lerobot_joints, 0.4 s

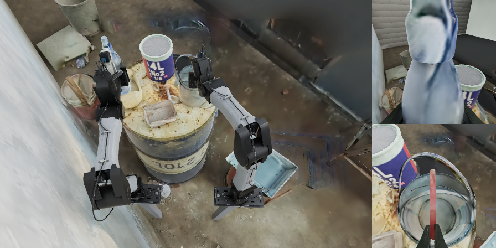R joints 26 101 87 -25 13 16, 474 -30 1097, 78 14 -61, 11 -99 -8, 7. L joints 11 69 57 6 1 0, 411 296 1223, 98 17 -10, 17 -98 0, 61. Camera -181 -3 1861, 47 2 -88, 3 -100 0
{"right_j1.pos": 26.0, "right_j2.pos": 101.3, "right_j3.pos": 87.0, "right_j4.pos": -24.7, "right_j5.pos": 12.5, "right_j6.pos": 15.7, "right_grip.pos": 7, "left_j1.pos": 10.8, "left_j2.pos": 68.7, "left_j3.pos": 57.3, "left_j4.pos": 5.7, "left_j5.pos": 0.9, "left_j6.pos": 0.0, "left_grip.pos": 67}

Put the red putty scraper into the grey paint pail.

{"right_j1.pos": 26.4, "right_j2.pos": 100.7, "right_j3.pos": 85.7, "right_j4.pos": -24.2, "right_j5.pos": 12.9, "right_j6.pos": 16.2, "right_grip.pos": 0, "left_j1.pos": 10.8, "left_j2.pos": 68.7, "left_j3.pos": 57.3, "left_j4.pos": 5.7, "left_j5.pos": 0.9, "left_j6.pos": 0.0, "left_grip.pos": 24}
